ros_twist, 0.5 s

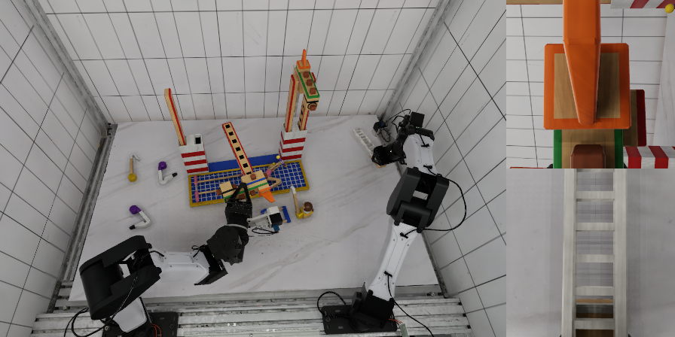R 518 -484 45, 38 10 -92, 27 -96 0, 31. L 309 9 208, 98 -18 6, 5 -1 -100, 31. Camera -99 -2 933, 55 -2 -83, -4 -100 0

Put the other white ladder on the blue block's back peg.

right_twist: {linear: {x: -0.084, y: 0.051, z: 0.139}, angular: {x: 0.19, y: 0.03, z: -0.59}}
right_gripper: {position: 0.000}
left_twist: {linear: {x: 0.000, y: 0.000, z: 0.000}, angular: {x: 0.00, y: 0.00, z: 0.00}}
left_gripper: {position: 0.000}
